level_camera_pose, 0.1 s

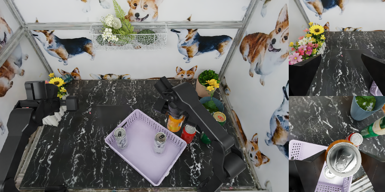R 138 647 414, 16 94 30, 88 0 -47, 61. L -363 590 461, -1 64 77, 100 0 2, 86. Camera 880, 0 77 63, 100 1 0
R534662354516594530588500453061 L409648365499564577600500502086

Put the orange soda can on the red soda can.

R539662354516594530588500452020
